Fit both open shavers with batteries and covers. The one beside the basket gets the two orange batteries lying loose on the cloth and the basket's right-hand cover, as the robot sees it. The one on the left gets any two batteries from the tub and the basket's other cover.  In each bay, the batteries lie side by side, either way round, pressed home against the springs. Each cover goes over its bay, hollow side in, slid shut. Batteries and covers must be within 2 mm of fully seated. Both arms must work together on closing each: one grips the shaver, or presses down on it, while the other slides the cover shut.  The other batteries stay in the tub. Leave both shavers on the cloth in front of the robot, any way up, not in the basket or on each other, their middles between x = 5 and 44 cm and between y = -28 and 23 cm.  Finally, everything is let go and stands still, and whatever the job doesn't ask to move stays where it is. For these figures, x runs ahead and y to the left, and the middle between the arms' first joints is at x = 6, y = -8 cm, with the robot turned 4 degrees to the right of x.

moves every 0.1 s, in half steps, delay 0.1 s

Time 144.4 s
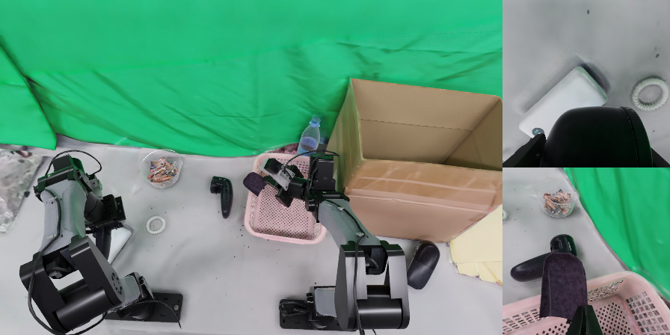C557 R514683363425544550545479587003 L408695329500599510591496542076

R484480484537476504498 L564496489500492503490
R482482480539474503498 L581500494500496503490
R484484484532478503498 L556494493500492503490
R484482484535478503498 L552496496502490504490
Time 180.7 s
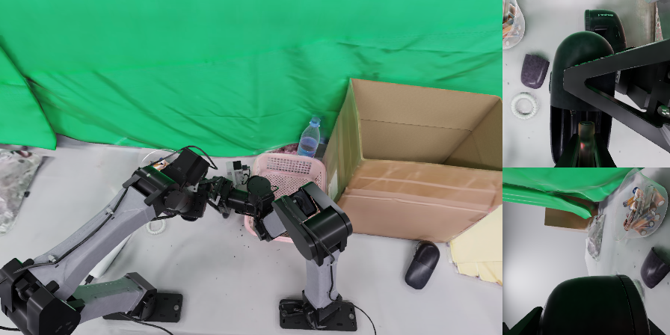C557 R469687355405504532507599511077 L467680338512593534598493483014

L508496523503500495490
L508496520503500495490
L508496520503500495490
L510496517
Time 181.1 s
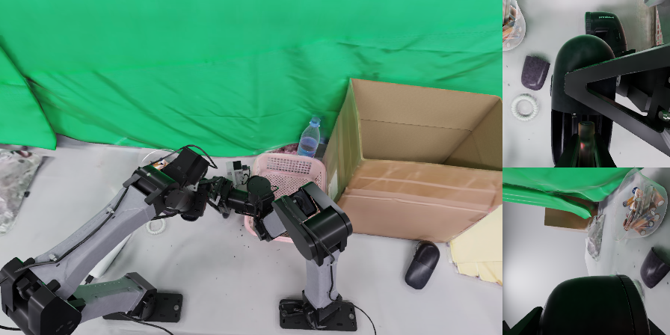C557 R469687355405504532508599511077 L467680339512593534598494483014

L509494511503502495490
L510492507
L507492505
L506492502
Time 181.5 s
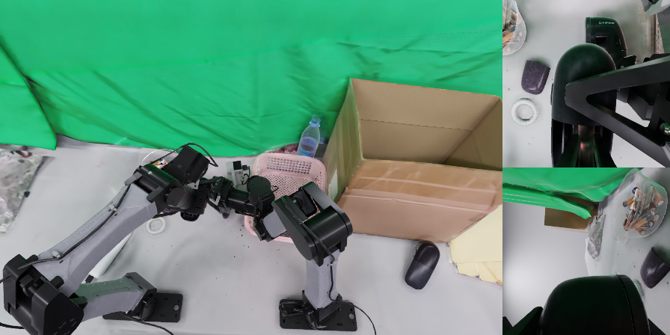C557 R469687355405504532508599511077 L467680341512593535598494483014

L506492502
L505494503
L503494502
L504496501
L502496501
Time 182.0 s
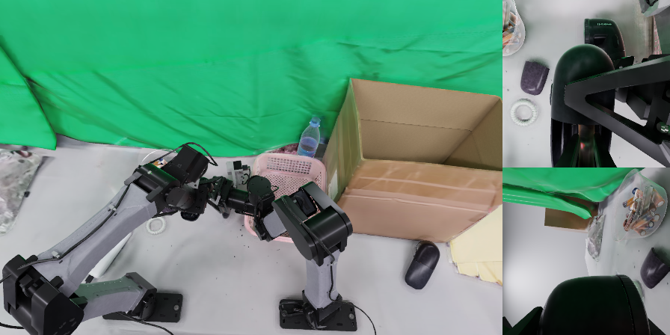C557 R469687355405504532507599510077 L468680341513593536598493483014

hold
hold
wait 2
L499500502502500501514
L499500502502500501509
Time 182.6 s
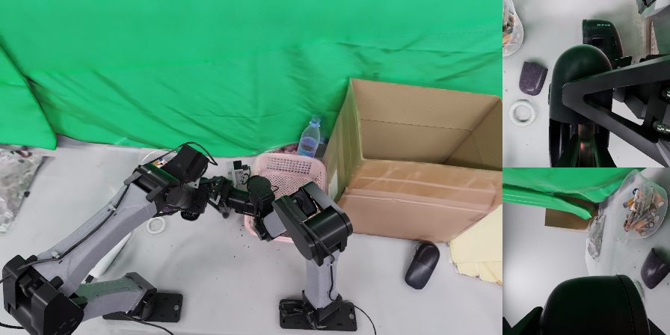C557 R469687356405504532507599511077 L468680341514592535598492482014

L500500500502500501506
hold
L498502496
L498502496
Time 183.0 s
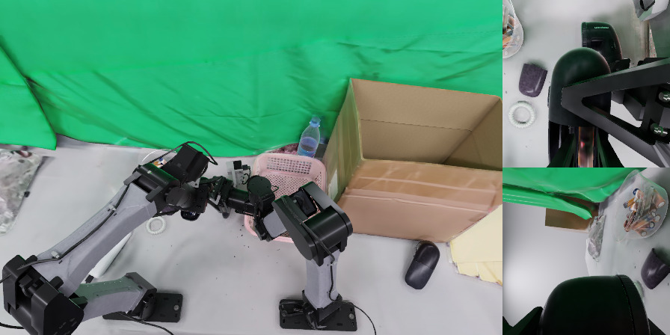C557 R469687356405503532507599511077 L468679341515592536598491482022

L498502496
L498502496
L498502496
L498494496
L497484493
L494482484497502500500
L493486473496504502500
L488496465492506504500
L489498463492506504500
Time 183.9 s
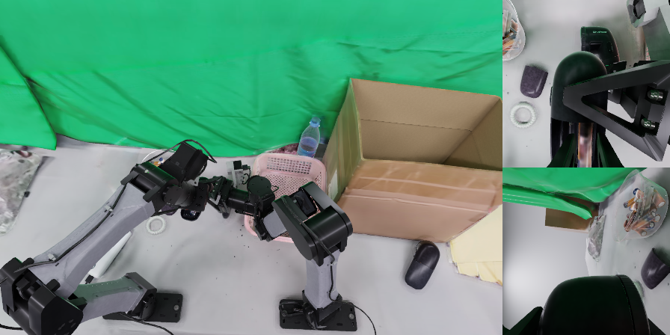C557 R469687356405503532507599511077 L469677341516591538598491482022

L489502463492506504500
L491502464492506504500
L489504463492506504500
L488508465492506504500
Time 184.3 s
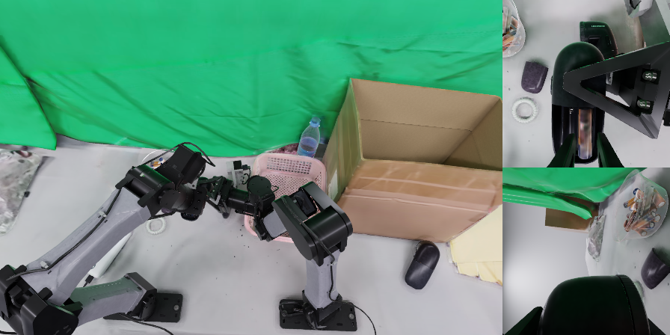C557 R469687356405503532507599511077 L468675338516591537598491480022

L489510470492506504500
L491512474491504506500
L492516477489504505500
L493516478489504505500
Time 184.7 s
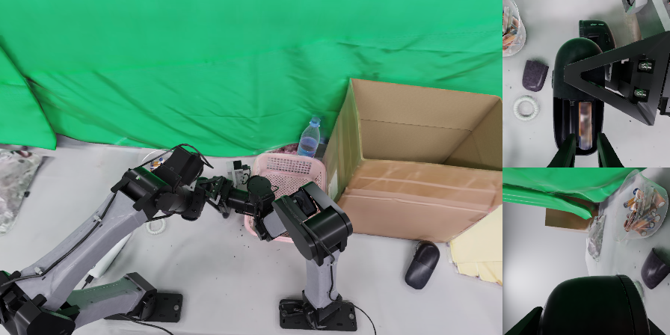C557 R469687356405503532507599511077 L468674337517591537597491479022

L492516480489504505500
L492516480489502505500
L493514483492502504500
L495512487493502503500
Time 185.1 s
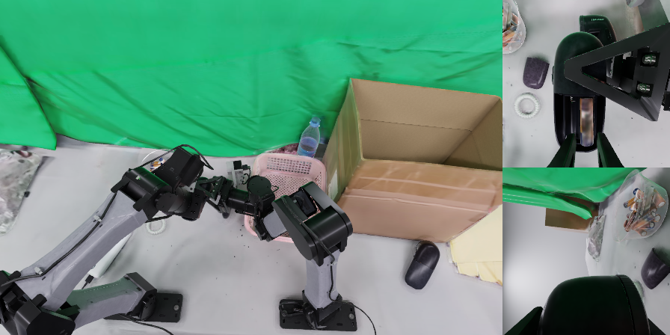C557 R469687356405503532507599511077 L467675336516592536597492478022

L497510490
L500508493
L501504496
hold
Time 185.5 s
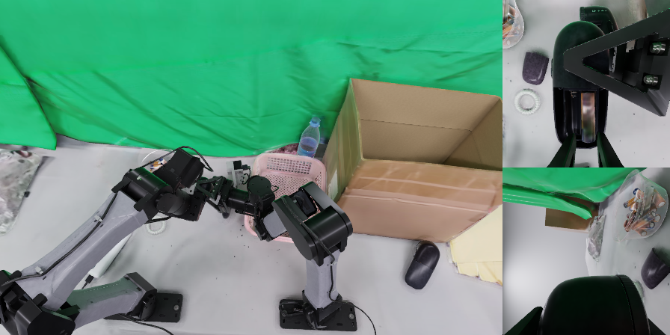C557 R469687356405503532507599511077 L466676335515593533597493478022

hold
hold
L501500498501500498487
L502502497501500498487
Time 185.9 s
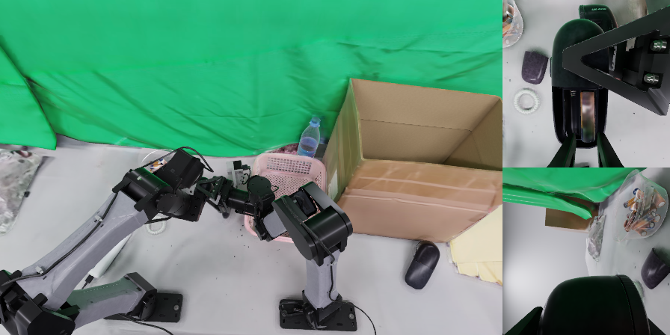C557 R469687356405503532507599511077 L466677334515593533597492478018

L502504497501500498495
L503504500
L502508504
L503512510
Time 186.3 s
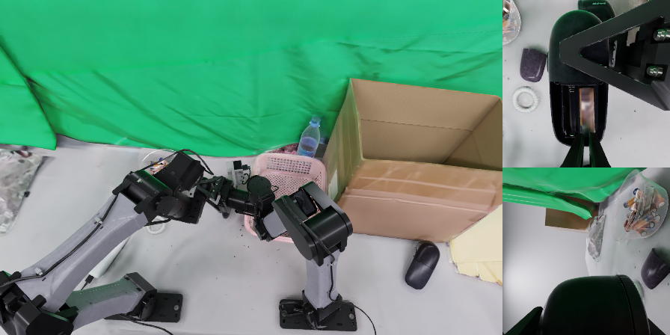C557 R469687356405503532507599511077 L466678333515594532597493477007

L504516512
L507520515
L507522515
R500496500 L507524515
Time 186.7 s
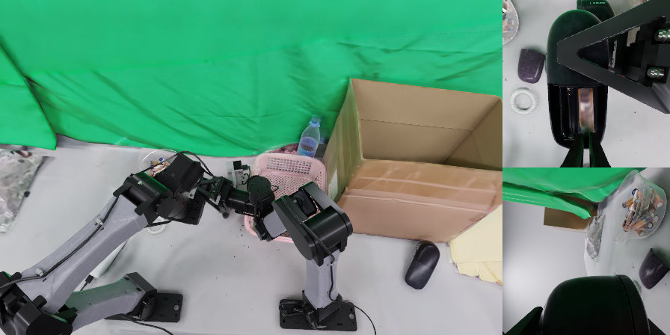C557 R469687355405504532508599512077 L467679333515593533597492477007

R500494500 L505520513
R500492500 L507522515
R500490500 L505526513
R500490500 L506526512
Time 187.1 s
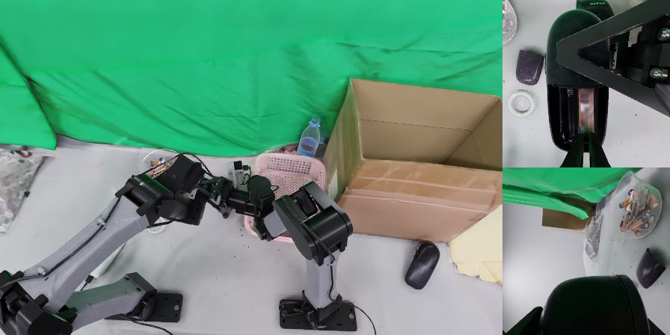C557 R469688356406505532509599511077 L467681334516593533597492477007

R498492499 L506518512
R498490499 L505518511
R497490498 L505518511
R497490498 L505518511
R497492498 L505518511
R497492498 L505518511
R498492499 L505518511
R498492499 L505518511
R498492499 L505518511
R498492499 L503518510
R498494499 L503518510
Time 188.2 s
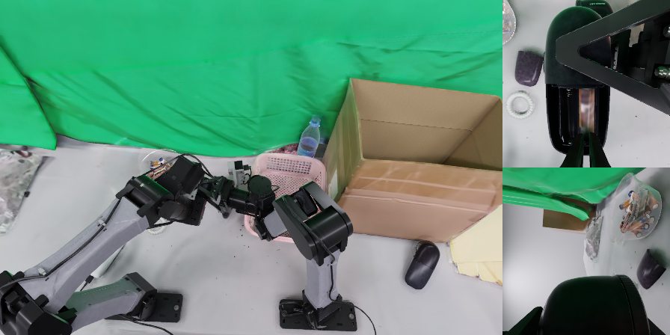C557 R470688356406505533509599510077 L467681334516593534597492477007

R498494499 L503520510
R498496499 L503520510
R498496499 L503522510
L503522510
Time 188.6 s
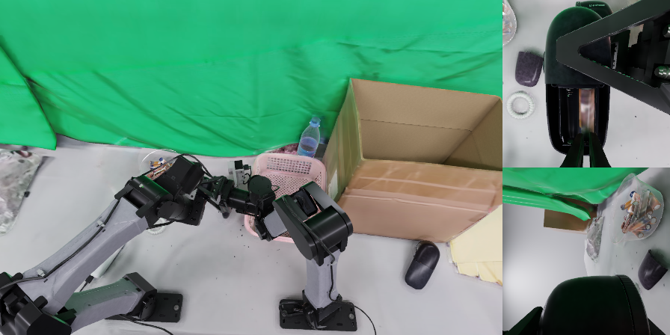C557 R470687356406504533508599511077 L467681334517592535597491477007

L503522510
L503522510
L503522510
L503522510
L503522510
L503522510
L503522510
L503522510
L501502508
L498480506
L497460505
R498506499 L496448502
R502520501499502492490 L484448526499504504500
R505532506495504487490 L471446548504510505500
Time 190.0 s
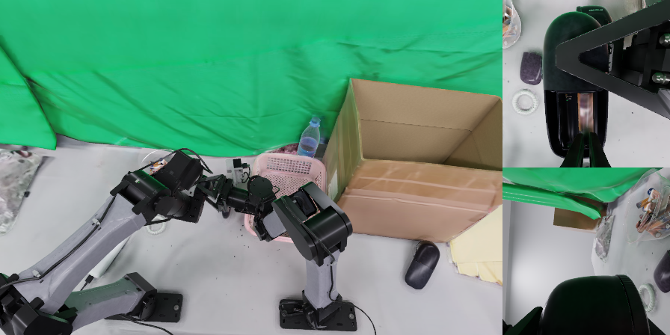C557 R468682355405497531501599513077 L467675334516593534597492476007

R508538513493506485490 L468458551507510505500
R508542513492506484490 L468464558508516506500
R506542512490506486490 L471468565510522507500
R504540508489504487490 L465462580513524506500
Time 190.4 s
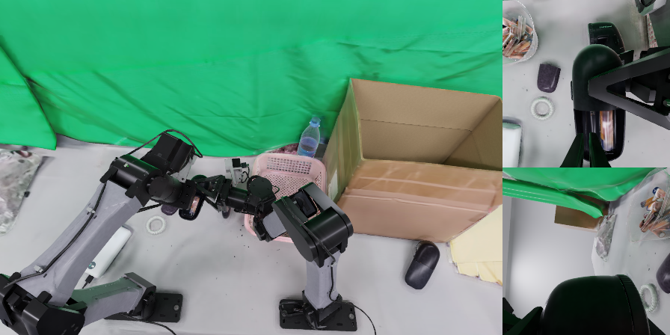C557 R468682354405497530502599515077 L461670341515592535596495473007

R505532506490504490490 L475468566512522504500
R504526505491504491490 L476470569515524503500
R504520505492504494490 L473472579517526504500
R504512505495502497490 L468470593519526504500
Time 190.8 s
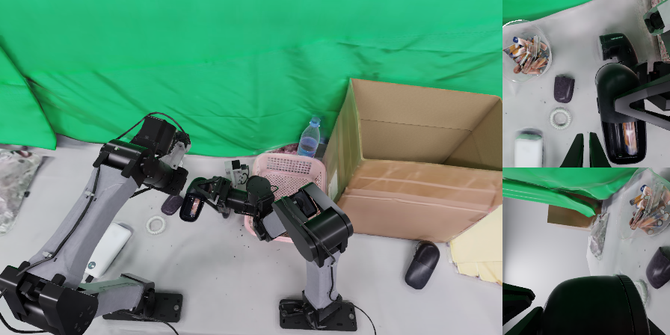C557 R468685354405502531506599512077 L456668349515592535593498464007

R504504505 L468488600523528506500
L469506598527528507500
L474516592527526507500
L475534587526524509500
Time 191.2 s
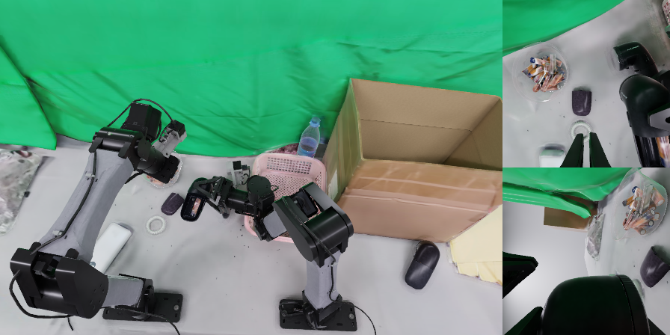C557 R469687355405504532508599510077 L450668359516591538589504454007

L475552583523522509500
L474562585523522512500
L479542574521516508500
L480538577524516507500
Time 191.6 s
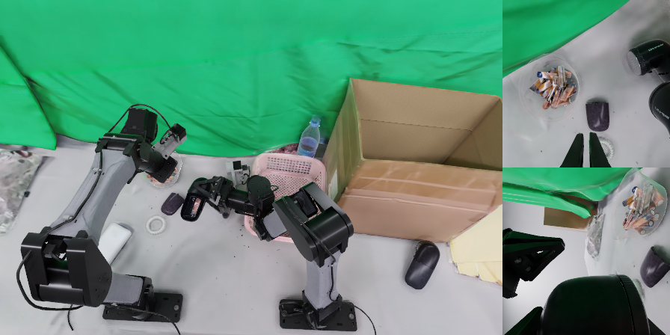C557 R469687355405504532508599510077 L446678366515590541583511445007

L475540580527516507500
L470556584526516509500
L475544570520512507500
L479540571523514506500
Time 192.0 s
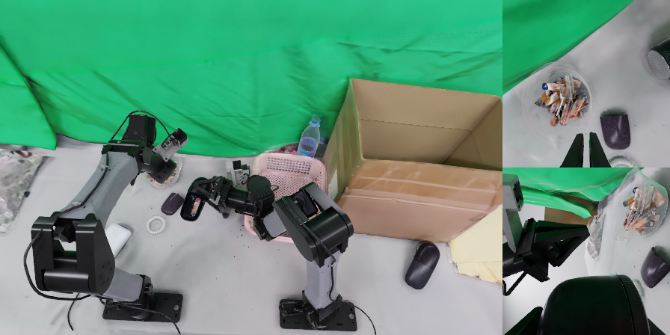C557 R469687355405504532508599511077 L443687373514589544578517440007

L482534570524512505500
L480542567523512506500
L481542560519510504500
L488532555518506503500
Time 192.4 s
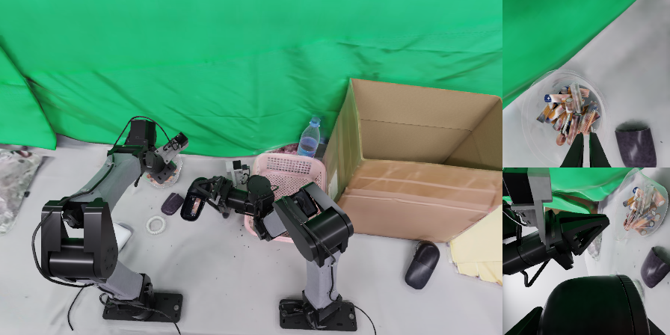C557 R469687355405504532508599511077 L441695378514587547574523436007

L491522550517504500500
L494518543513502499500
L496518537511500498500
L496518534510500497500
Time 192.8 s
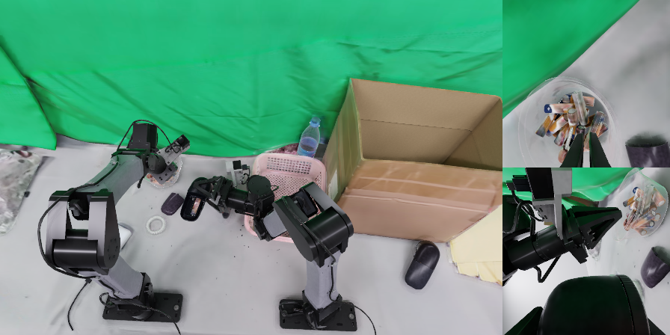C557 R469687355405504532508599511077 L441699382514585550571526435007

L496520529508500499500
L497520528507500497500
L497520528507500497500
L497514528507500497500
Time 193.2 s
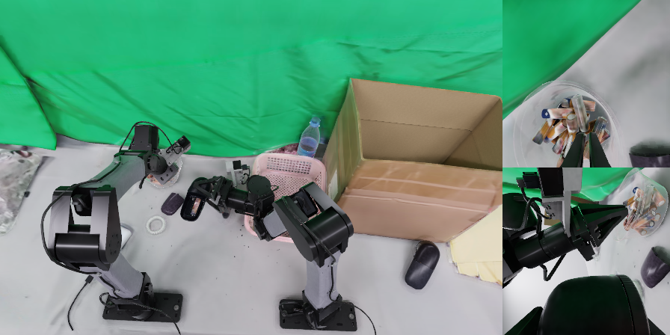C557 R469687355405504532508599511077 L441702383514585550571526435007

L498510523507500497500
L497506522507500497500
L498506520507500497500
L498506520507500497500
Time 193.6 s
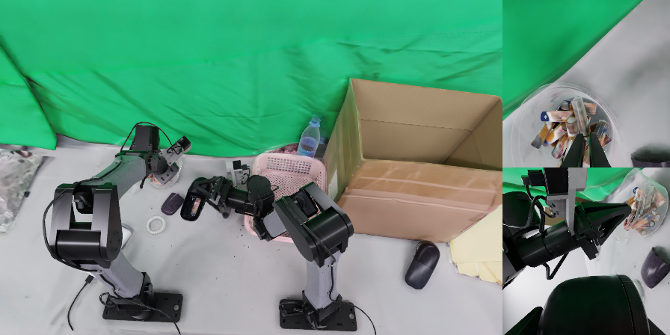C557 R469686355405504532508599511077 L441703384514585551571527435007

L499506519507500497500
L497504515
L496502512
L495498507
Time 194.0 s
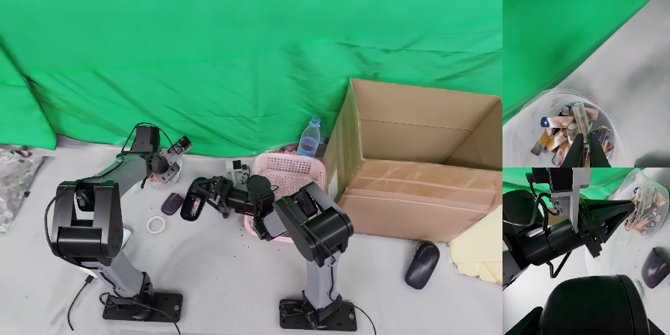C557 R469686355405504532508599511077 L441703386515584552571527435007

L497500505
hold
hold
hold
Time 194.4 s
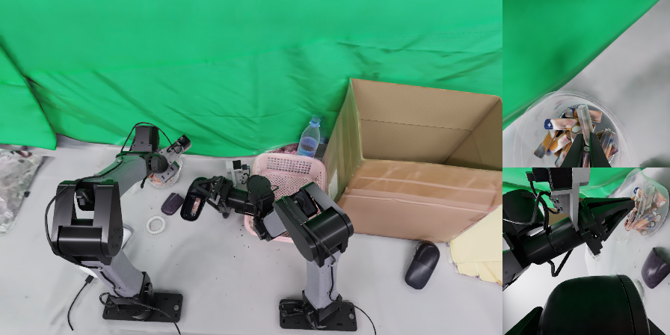C557 R469686355405504532508599511077 L441703387516583554571528436007

hold
L497508505502496501518
L495514511503492502518
L495520514503492502509
L496520517503490502500
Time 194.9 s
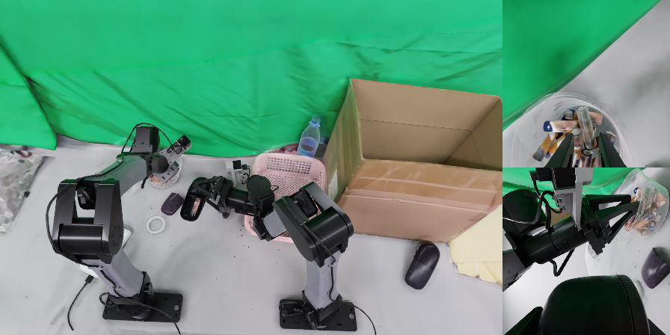C557 R469686355405504532508599511077 L441705387516583554571528436025

L496518519503490502500
L496516519505492503500
L497514518504492505500
L498512516502492504500
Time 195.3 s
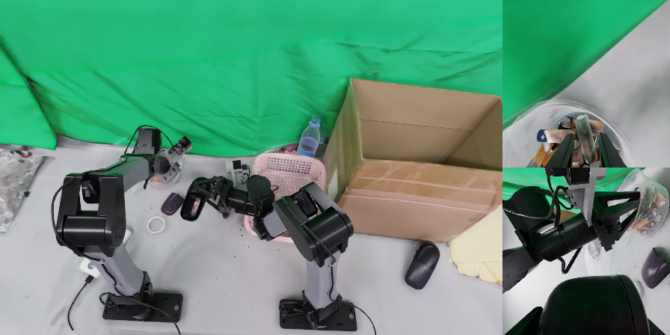C557 R469686355405504532508599511077 L441708389516582555572528437025

L498510513502492504500
L495508514502492504500
L498510513500494503500
L497512510499494504500
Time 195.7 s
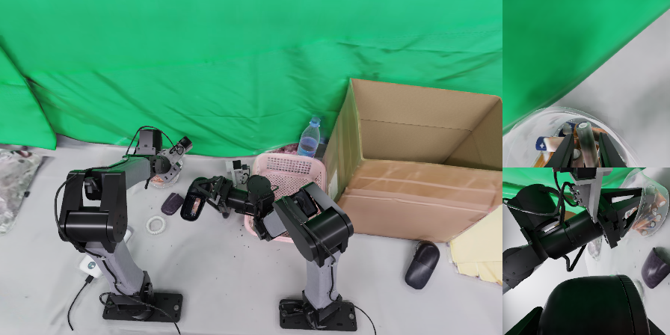C557 R469686355405504532508599511077 L440710391515581556573529438025

L497510508498494503500
L498504506498494503500
L499502504498494503500
L501502506499494502500
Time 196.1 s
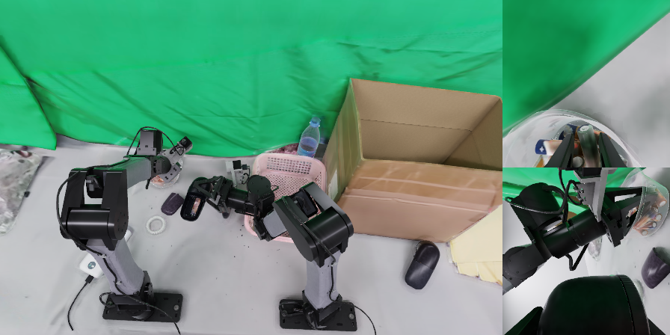C557 R469686355405504532508599511077 L440711392514581556573530438025

L499502504498494503500
L499502504498494503500
L499502504
hold
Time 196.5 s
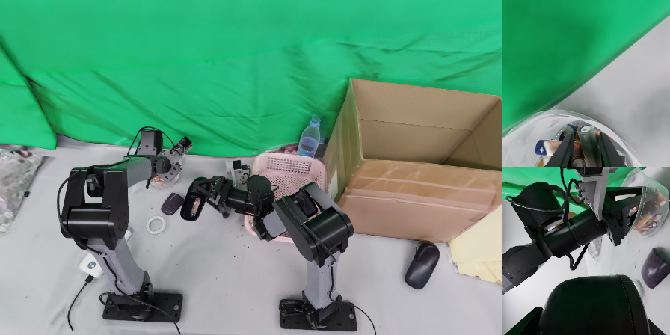C557 R469686355405504532508599511077 L440711392513582556573530439025

hold
hold
hold
hold
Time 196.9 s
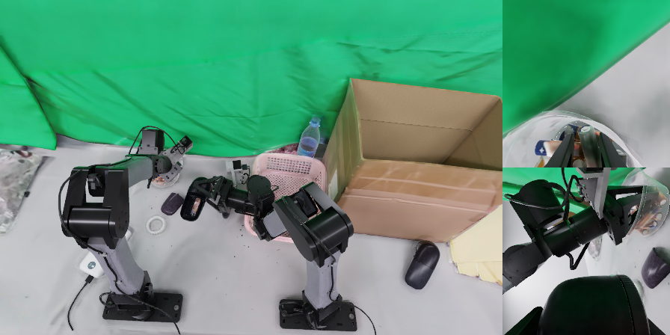C557 R469686355405504532508599511077 L440711392512582556574530440025

hold
L501498498500502500475
L501498498500502500475
L499496502503500500487
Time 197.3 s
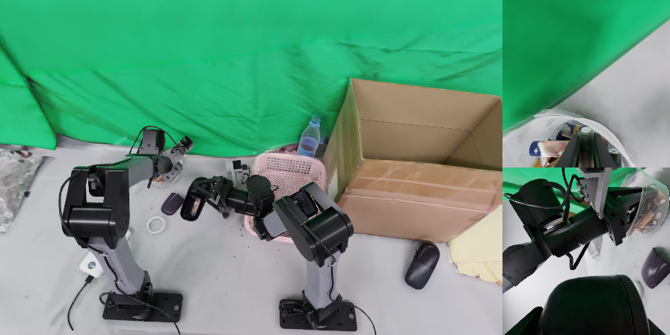C557 R469686355405504532508599511077 L440712392512582555574530440014

L499496502503500500488
L499496502503500500488
L499496502
L499496502
L494484501
L490472500
L488454496
L487438494
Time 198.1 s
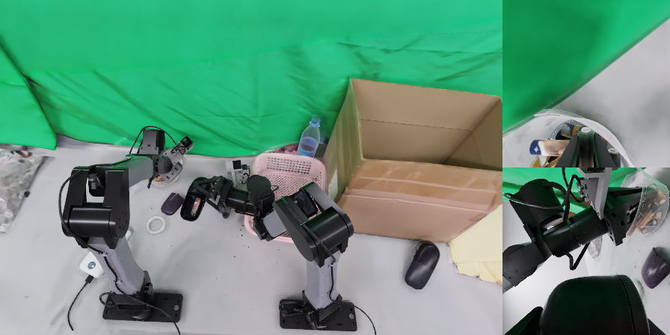C557 R469686355405504532508599511077 L440712392512583555574530440013

L484418491
L481408489
L495400472501498496490
L511394457497496493490
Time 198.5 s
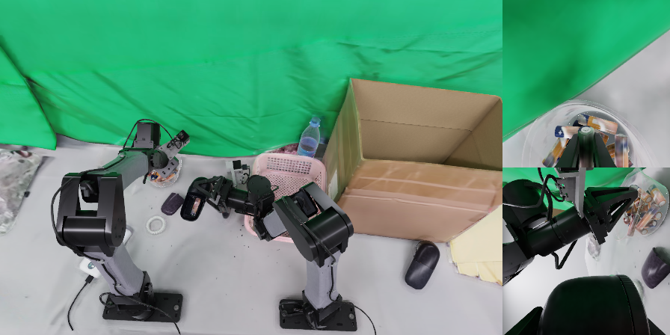C557 R469686355405504532508599511077 L438703392511582556575531441013

L531394429493488485490
L545398406491480479490
L554408389487474474490
L553416381485470472490
